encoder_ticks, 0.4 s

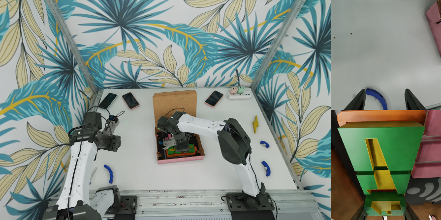R joints 52 124 100 -76 11 -39, 254 -30 57, 1 -25 -97, 100 4 0, 46. L joints 9 59 55 -62 10 22, 233 310 171, 40 -12 -91, -26 -96 1, 52. Camera -128 65 859, 62 0 -78, -2 -100 -2
2639,3464,3185,1183,2169,1604,46,2148,2722,2670,1344,2167,2297,52

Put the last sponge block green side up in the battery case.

2640,3477,3178,1197,2167,1610,35,2148,2722,2670,1344,2167,2297,52
